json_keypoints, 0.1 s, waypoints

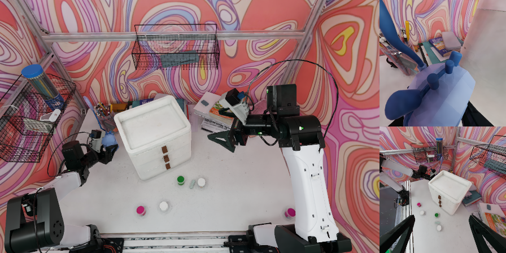R 258 -145 430, 36 84 -40, 92 -40 0, 97. L 392 302 131, 83 -39 -40, -40 -91 6, 59. Camera -110 -60 884, 62 0 -78, -2 -100 -1
{"right": {"points": [214.5, -245.7, 478.4, 204.4, -121.6, 430.0, 312.0, -168.3, 430.0]}, "left": {"points": [292.2, 349.2, 179.0, 375.9, 266.2, 133.5, 407.7, 338.1, 129.1]}}

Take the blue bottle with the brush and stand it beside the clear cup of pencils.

{"right": {"points": [214.5, -245.7, 478.5, 204.1, -121.5, 430.2, 311.9, -168.1, 430.1]}, "left": {"points": [336.0, 365.3, 167.9, 426.5, 289.1, 127.1, 453.5, 355.2, 126.0]}}
